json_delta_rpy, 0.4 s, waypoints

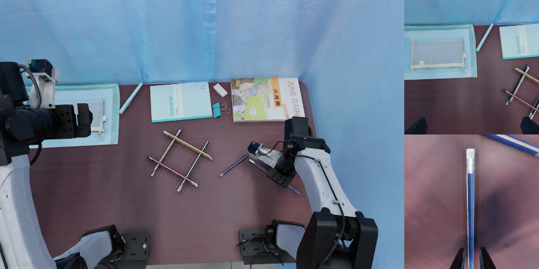R 194 -260 37, 0 0 -100, 79 -61 0, 18. L 273 267 313, 50 -1 -87, -1 -100 1, 95. Camera 15 -13 867, 35 -2 -93, -4 -100 1

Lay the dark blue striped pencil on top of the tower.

{"right": {"position": {"x": -2.0, "y": -0.8, "z": -24.3}, "rotation": {"roll": -0.3, "pitch": -0.2, "yaw": -0.1}}, "left": {"position": {"x": -0.1, "y": 0.0, "z": 0.1}}}
